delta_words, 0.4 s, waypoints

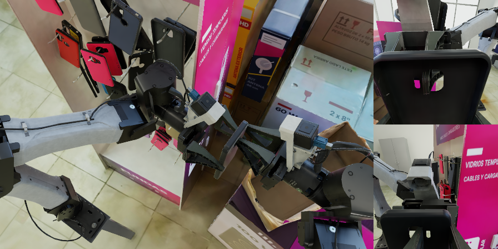R 103 460 202, -80 -5 60, 59 8 80, 30. L 82 503 187, 79 1 -62, -62 -6 -78, 74. Camera 809, 0 90 44, 100 0 0

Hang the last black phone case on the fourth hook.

R left 1 up 5 near 3 tipaway 1 open 15 L down 2 tipnear 1 tipleft 1 close 14
